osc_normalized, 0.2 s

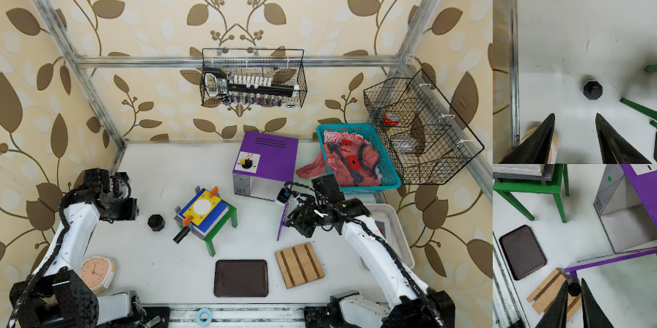R 250 -169 163, 29 52 -80, 86 -50 -1, 16. L 294 361 147, 39 0 -92, 2 -100 1, 55. Camera -123 -40 907, 63 1 -78, 0 -100 -1

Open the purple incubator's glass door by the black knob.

[0.037, -0.113, 0.006, 0.002, -0.001, 0.013, 0.80, 0.000, 0.000, 0.000, 0.000, 0.000, 0.000, -0.19]
